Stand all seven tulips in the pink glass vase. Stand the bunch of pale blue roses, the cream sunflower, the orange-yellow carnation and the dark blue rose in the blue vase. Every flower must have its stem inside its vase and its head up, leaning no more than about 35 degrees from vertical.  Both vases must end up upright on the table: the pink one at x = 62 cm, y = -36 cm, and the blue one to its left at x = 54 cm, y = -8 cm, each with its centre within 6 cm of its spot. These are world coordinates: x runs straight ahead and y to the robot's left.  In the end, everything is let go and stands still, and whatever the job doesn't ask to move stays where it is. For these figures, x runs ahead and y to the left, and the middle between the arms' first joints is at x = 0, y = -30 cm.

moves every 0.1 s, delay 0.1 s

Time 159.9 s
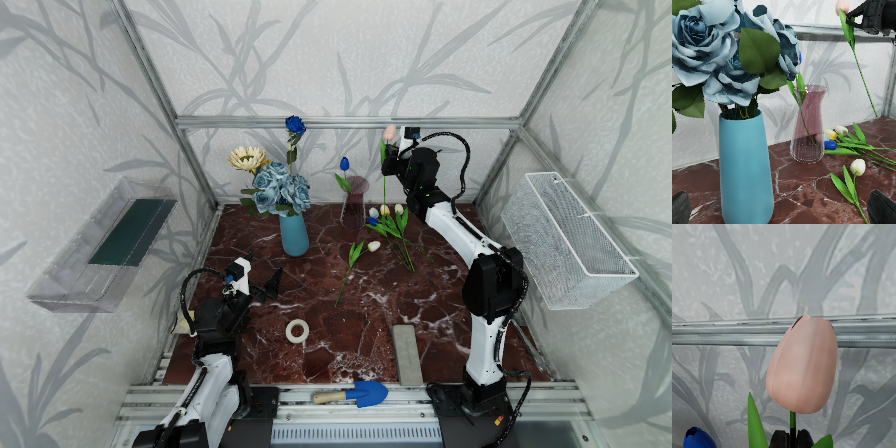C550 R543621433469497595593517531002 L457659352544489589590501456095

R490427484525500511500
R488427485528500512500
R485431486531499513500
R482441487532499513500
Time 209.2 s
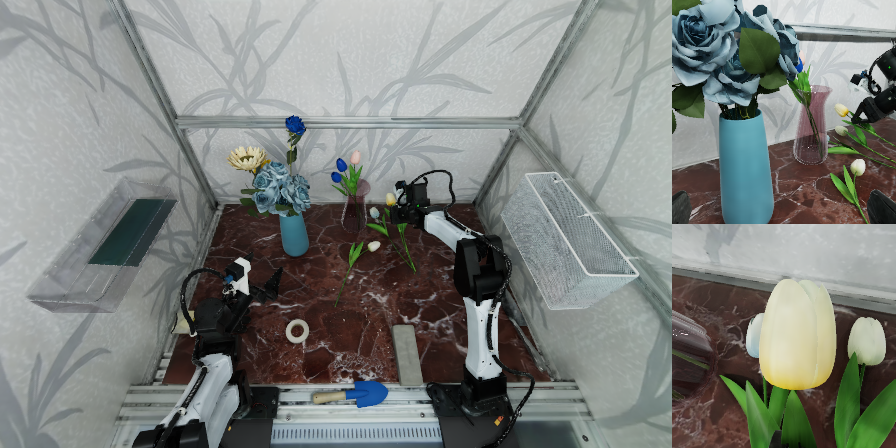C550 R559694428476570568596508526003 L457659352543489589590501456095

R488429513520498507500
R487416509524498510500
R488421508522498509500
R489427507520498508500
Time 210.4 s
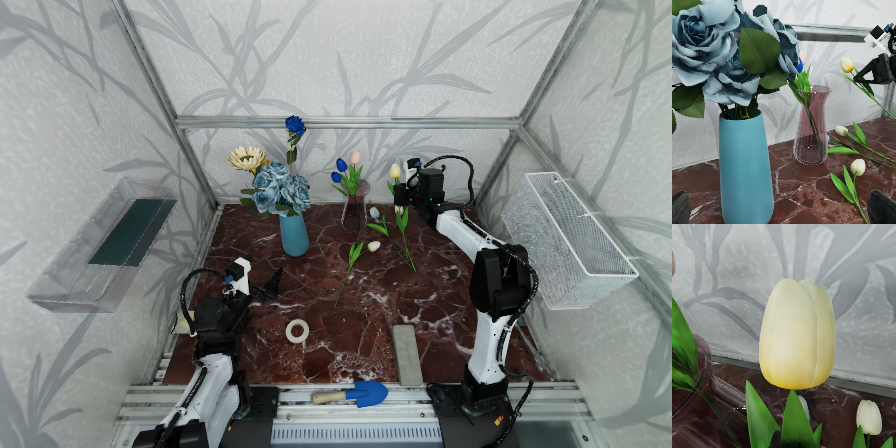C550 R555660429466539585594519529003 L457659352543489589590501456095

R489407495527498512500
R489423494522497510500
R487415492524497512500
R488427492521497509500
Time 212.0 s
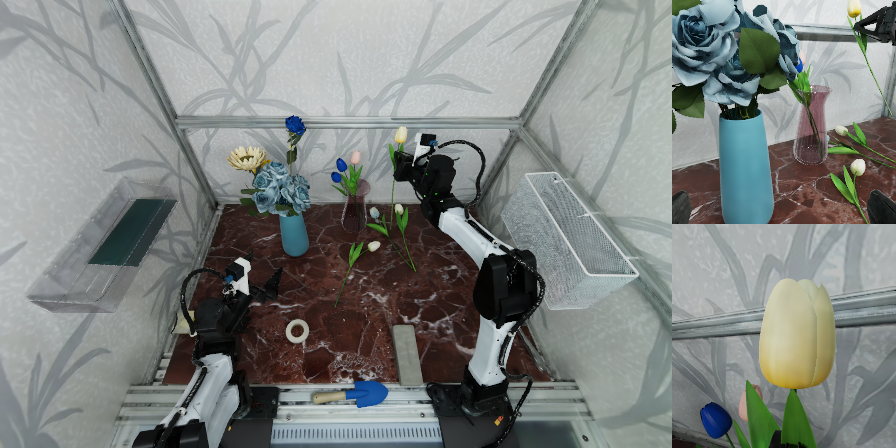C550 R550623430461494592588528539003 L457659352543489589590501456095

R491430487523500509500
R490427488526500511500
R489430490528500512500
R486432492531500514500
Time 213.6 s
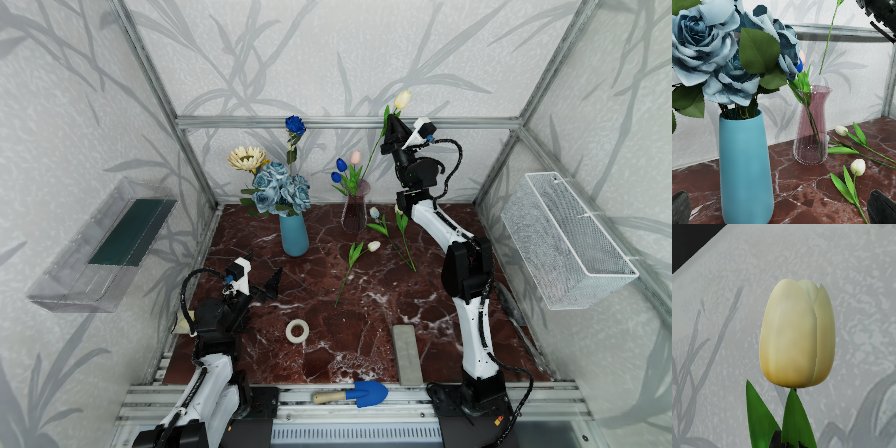C550 R542596433470435570581520554003 L457659352543489589590501456095

R496480486507500503500
R497483488506500503500
R498489492504500502500
R501495497
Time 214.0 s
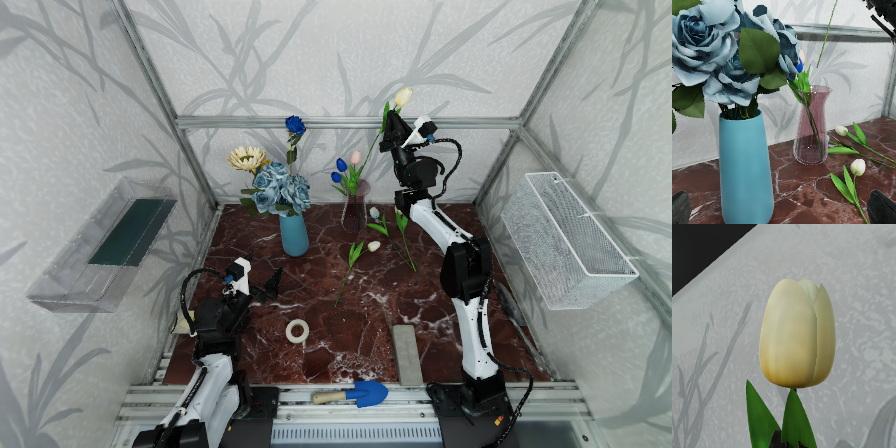C550 R541592430471430566581520556003 L457659352543489589590501456095

hold
R501501502
R500501502
R500502502
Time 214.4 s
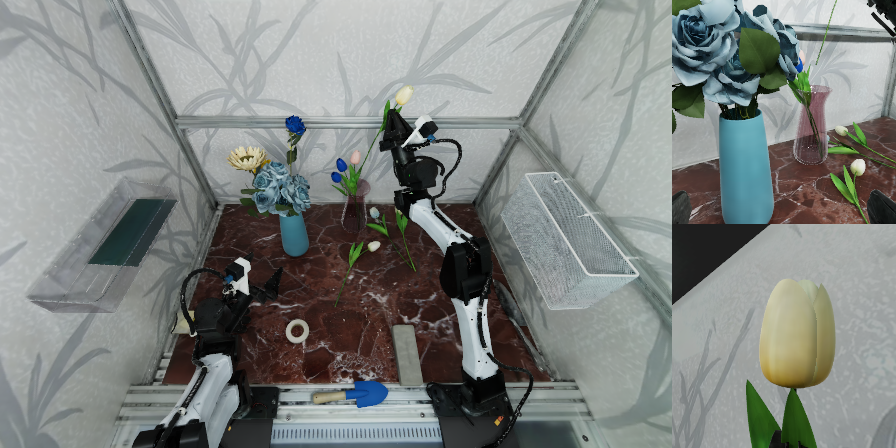C550 R541591429472429565580520556003 L457659352543489589590501456095

R500502502
R500503502
R500503502
R500503502
R500503502
R500503502
R499506504498499499500
R499509505498498499500
R497517508496494499500
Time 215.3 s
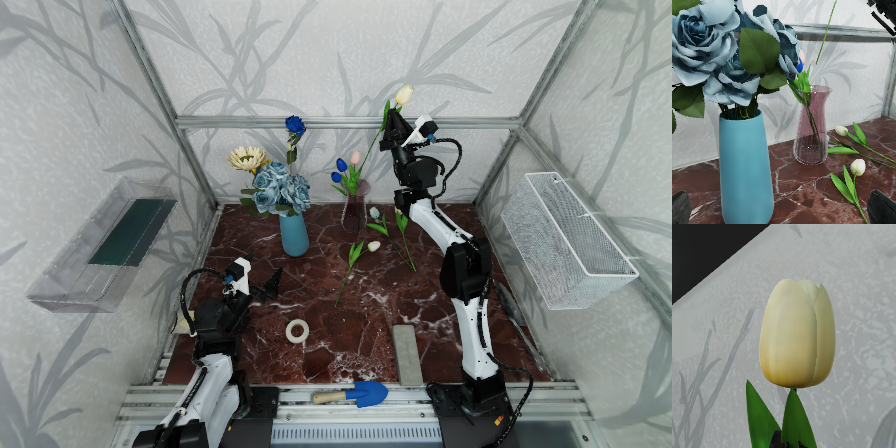C550 R541591429472429565581520556003 L457659352543489589590501456095

R495524511494491500500
R491534515492488500500
R491542519490486499500
R491549521490487498500
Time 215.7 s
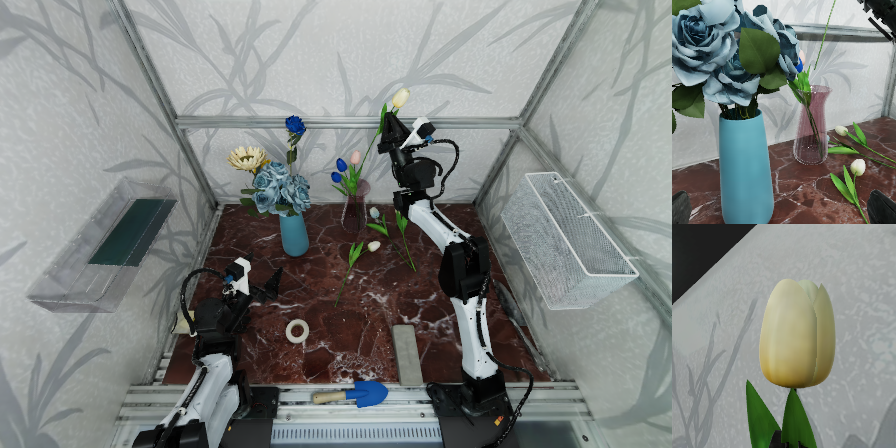C550 R539595431468432566577522560003 L457659352543489589590501456095

R491552521489488497500
R492542516491490498500
R492541513493491498500
R493541511494492498500
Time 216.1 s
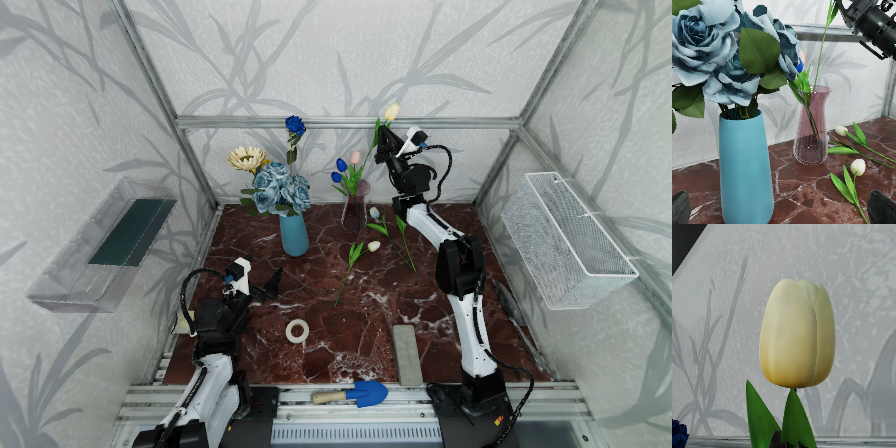C550 R536610437460440569571526565003 L457659352543489589590501456095

R494541511495493498500
R495545510495494498500
R496546508496495498500
R497541505498495499500
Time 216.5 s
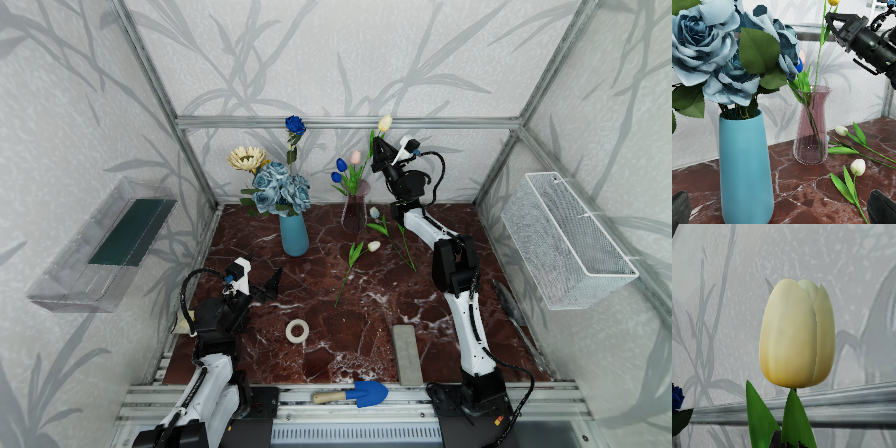C550 R534622441455445571570528566003 L457659352543489589590501456095

R498540499499496500500
R498540494500496500500
R499536491501497501500
R499530488503497501500
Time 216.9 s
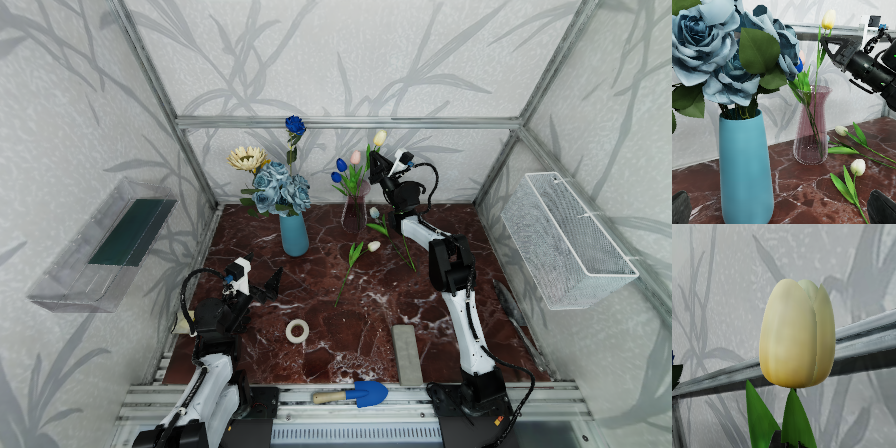C550 R533636442453450572569530566003 L457659352543489589590501456095

R499524486503497502500
R499518486504498502500
R499513487504498502500
R500511488504498502500
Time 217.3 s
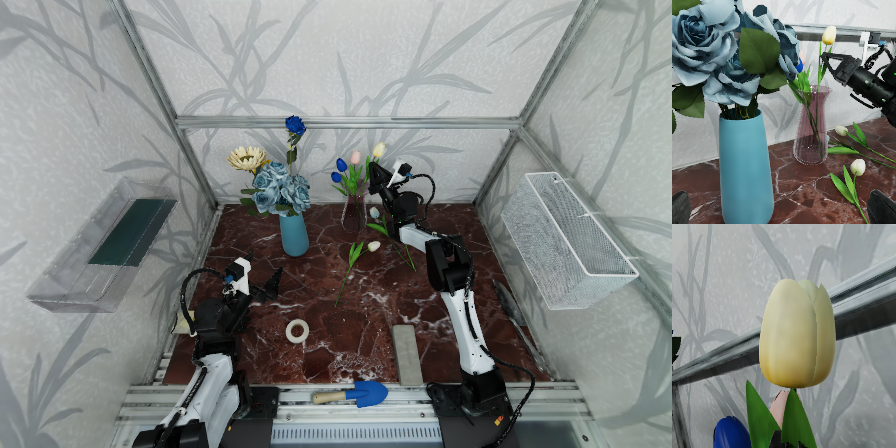C550 R533644440452450572569530566003 L457659352543489589590501456095

R500510489503498501500
R499510490502498501500
R498510491502498501500
R498510491502498501500
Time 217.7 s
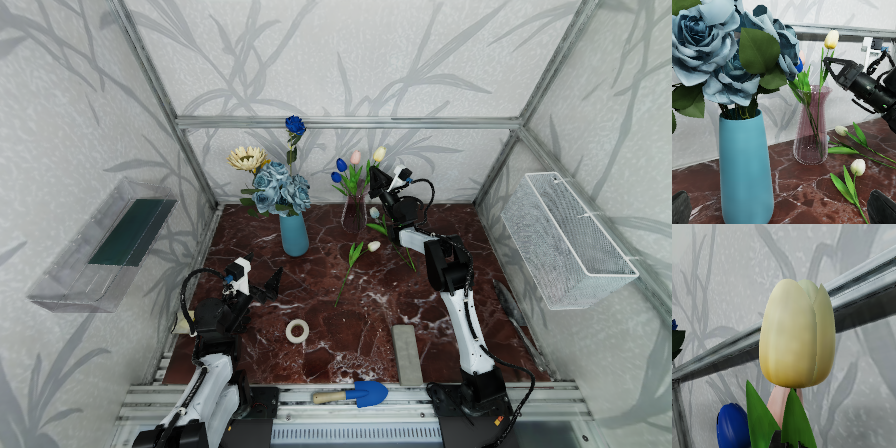C550 R534647439453449572569530567003 L457659352543489589590501456095

R497510491502498501500
R496510492
R496508493501498501528
R496506493501498501528
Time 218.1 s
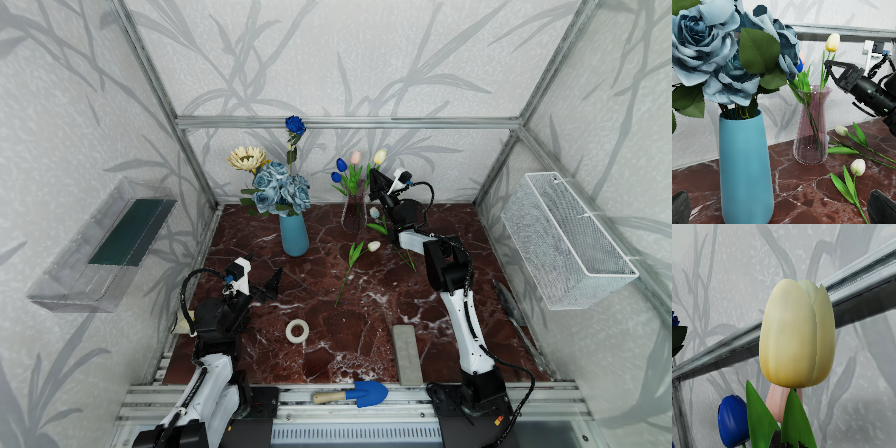C550 R534649438453448571568529567008 L457659352543489589590501456095

R496504494501498501516
R496503494
R496503494
R496503494
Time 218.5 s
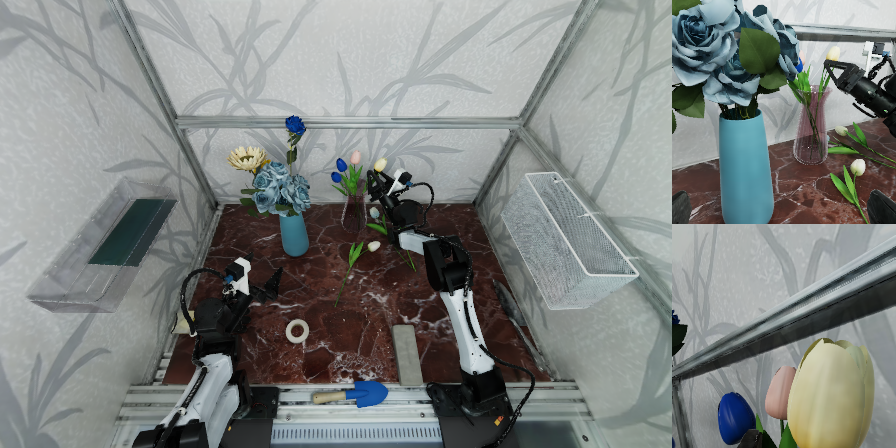C550 R534649438453448571568529567029 L457659352543489589590501456095

R496503495
R497502497
R498502498
hold
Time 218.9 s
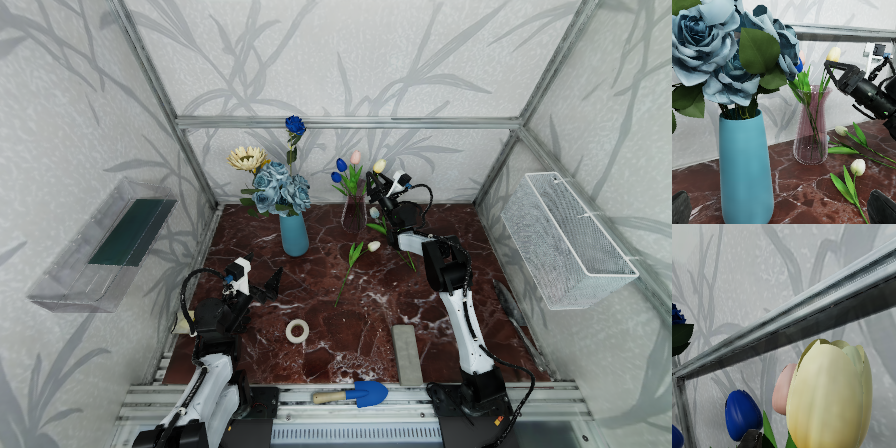C550 R533650436452447570568529568029 L457659352543489589590501456095

hold
hold
R503500496
R507499491
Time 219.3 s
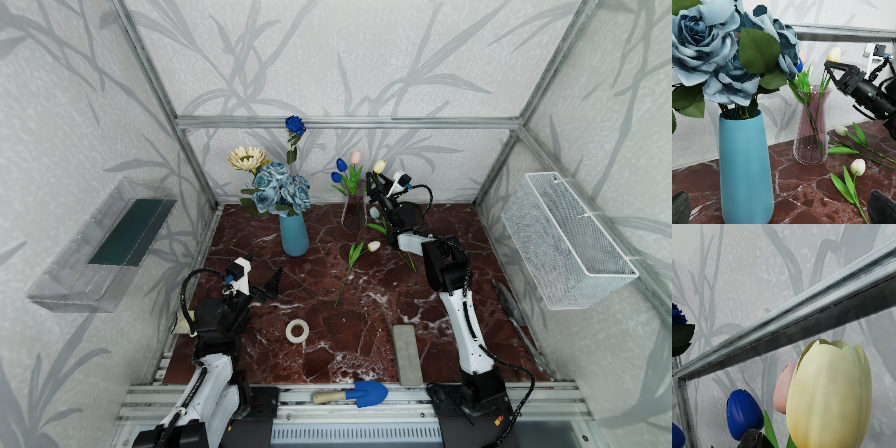C550 R533650436452447570567529568029 L457659352543489589590501456095

R514496481
R521483471502500500500
R525471469502500498500
R525466471502501496500
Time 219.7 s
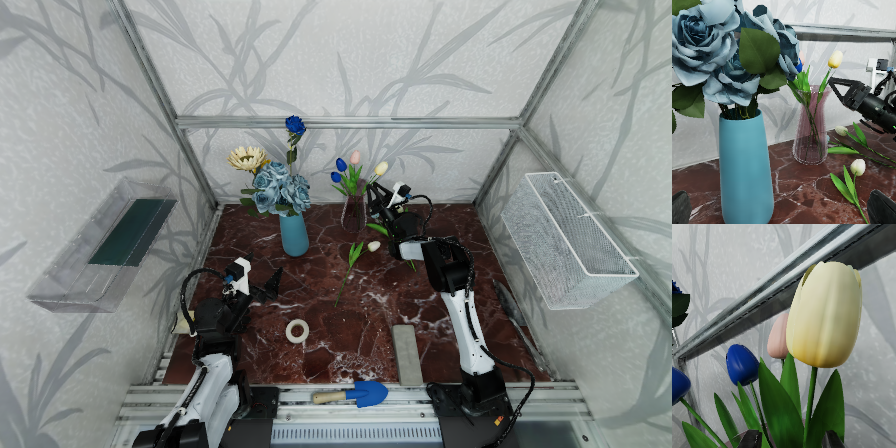C550 R535661431450455574567534566029 L457659352543489589590501456095

R524473482499502492500
R520486491494502488500
R514501499489503484500
R511512503485503481500
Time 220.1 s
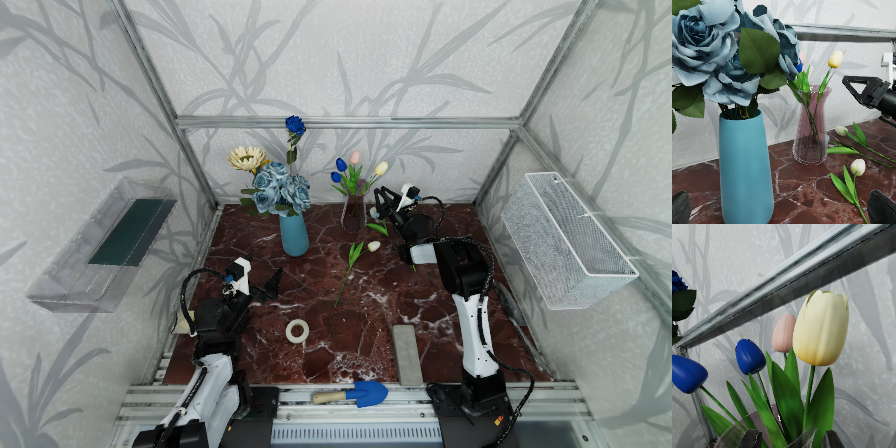C550 R540660425447464577570533564029 L457659352543489589590501456095

R510518505484503480500
R511520506483503480500
R512522506482503480500
R512522505482503479500
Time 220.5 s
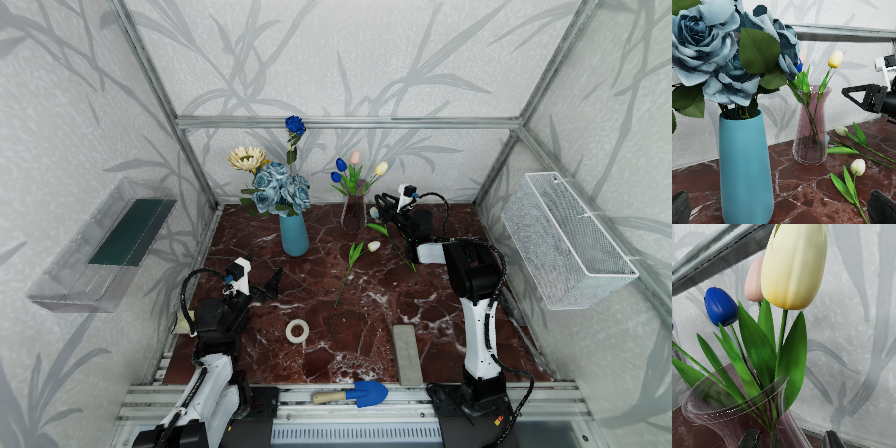C550 R542669426444488582576531557029 L457659352543489589590501456095

R512522504482503479500
R512520505482503479500
R513516506483503479500
R514511507484503480500
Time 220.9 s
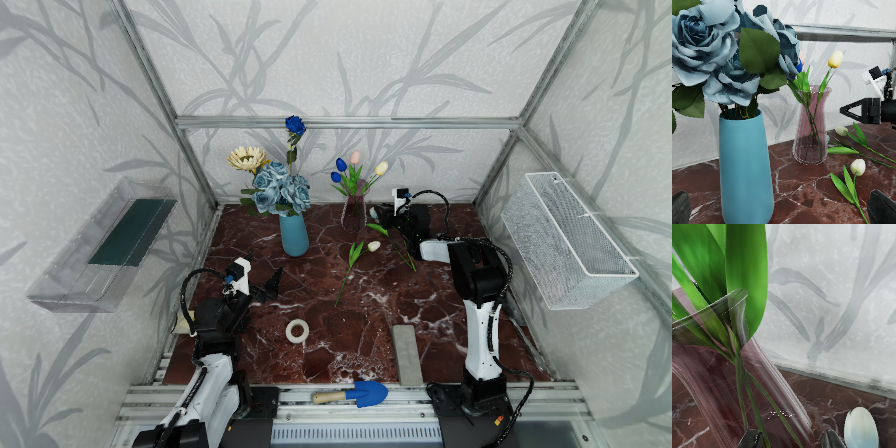C550 R543685427445522581583527549029 L457659352543489589590501456095

R515510507484503480500
R515511506484504479500
R515516506483504479500
R515525504481504478500
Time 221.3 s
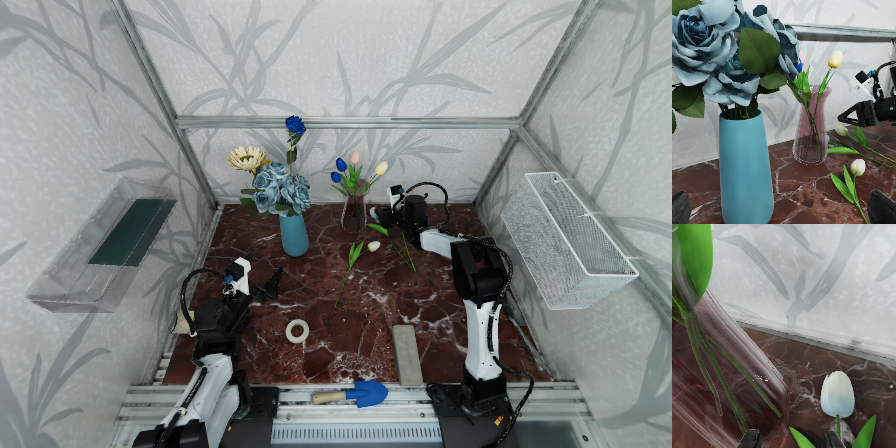C550 R545689429453543577588519544029 L457659352543489589590501456095

R516535502479503479500
R514540498478503480500
R511534495481502483500
R508525494485501485500
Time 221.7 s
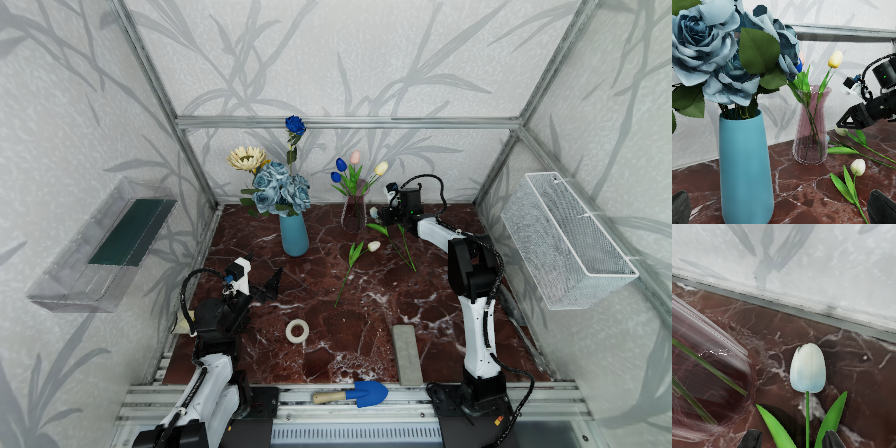C550 R549698432463561570592511538029 L457659352543489589590501456095

R507516495488500487500
R506510498491500489500
R506507499492500490500
R506506498493500491500
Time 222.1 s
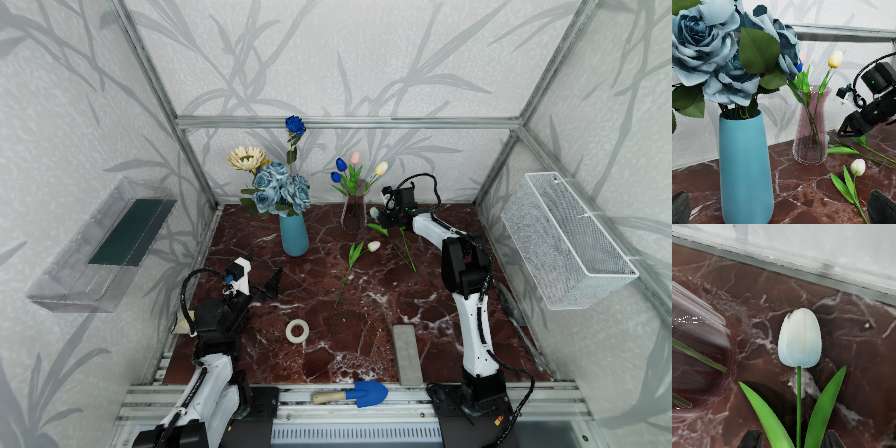C550 R550705431471573562593506537029 L457659352543489589590501456095

R505502498495500493500
R504502498496500494500
R504502499496500494500
R503501501496500494500
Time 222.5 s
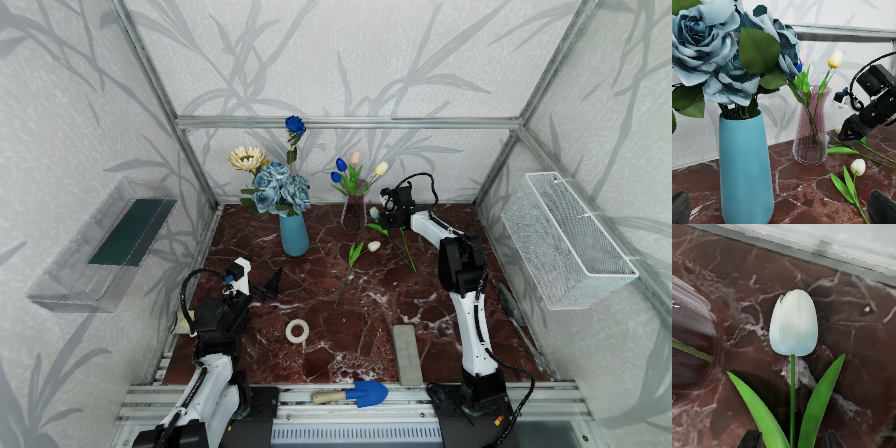C550 R550708430475578558593504536029 L457659352543489589590501456095

R503498501497500495500
R503496500498499496500
R502494499499499497500
R502493501
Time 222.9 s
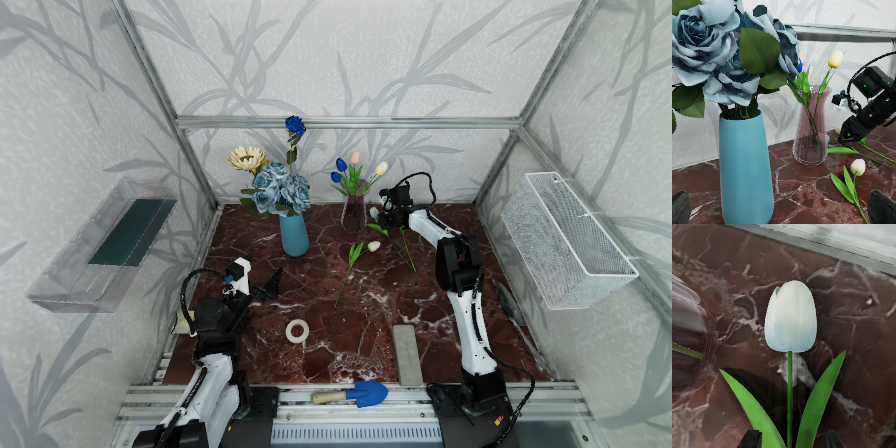C550 R551709430477580555594502535029 L457659352543489589590501456095

R502492502
R502492502
R501493502
R501496500
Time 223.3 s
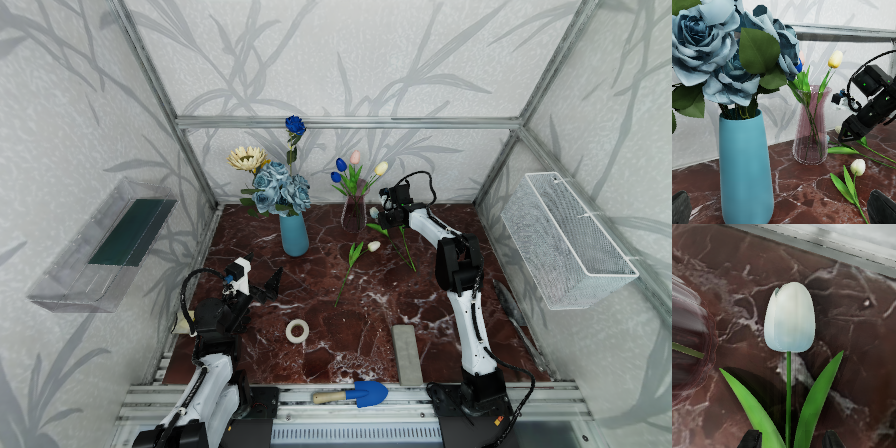C550 R551708430478581555593501536029 L457659352543489589590501456095

R501497500
R500498500
R500497501
R500497501
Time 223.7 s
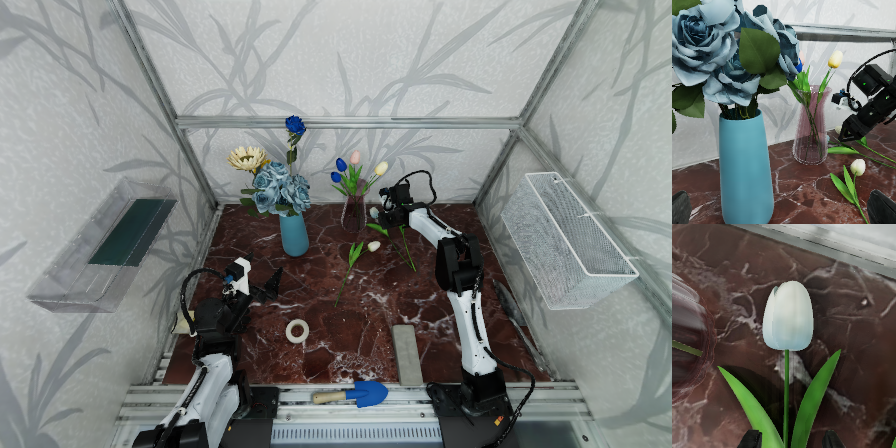C550 R551708430479581554593500536029 L457659352543489589590501456095

R500498501
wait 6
R498500502
R497502504
R495507508
R493514511
R494523510
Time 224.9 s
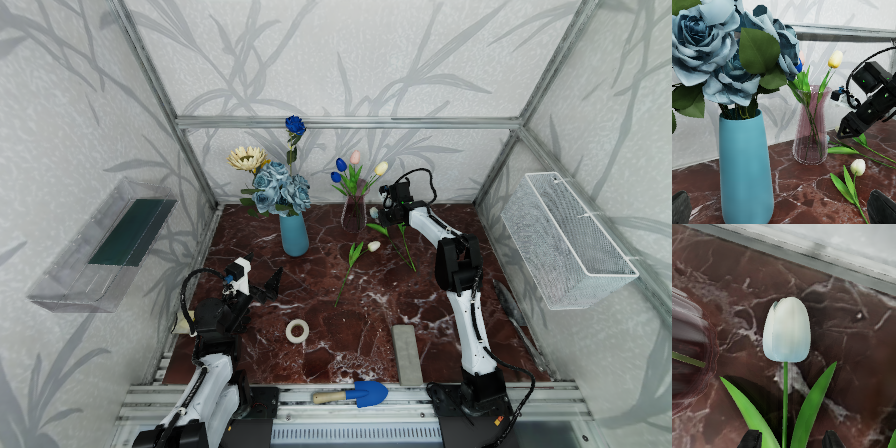C550 R551706433478579557593500536029 L457659352543489589590501456095

R495527507497501499500
R497523502496501499500
R498518502497501499500
R498514502
